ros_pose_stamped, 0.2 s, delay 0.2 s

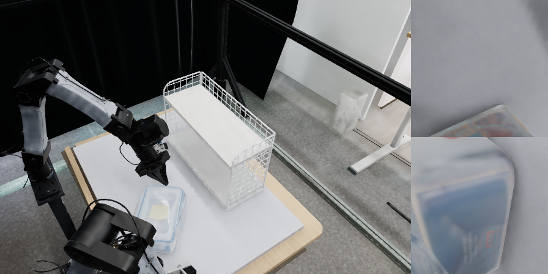R 174 -244 42, 34 85 -41, -26 -33 -91, 26. L 329 -44 56, 23 -52 -83, 70 -50 51, 0. Camera 64 -687 901, 40 61 -69, 84 -54 0
right_pose: {position: {x: 0.1740, y: -0.2440, z: 0.0420}, orientation: {x: -0.814, y: 0.206, z: -0.071, w: 0.539}}
right_gripper: {position: 0.0260}
left_pose: {position: {x: 0.3291, y: -0.0437, z: 0.0558}, orientation: {x: 0.867, y: 0.401, z: -0.006, w: 0.295}}
left_gripper: {position: 0.0000}

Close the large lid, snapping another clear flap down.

right_pose: {position: {x: 0.1792, y: -0.2413, z: 0.0487}, orientation: {x: -0.808, y: 0.211, z: -0.070, w: 0.546}}
right_gripper: {position: 0.0253}
left_pose: {position: {x: 0.3267, y: -0.0470, z: 0.0558}, orientation: {x: 0.867, y: 0.401, z: -0.005, w: 0.295}}
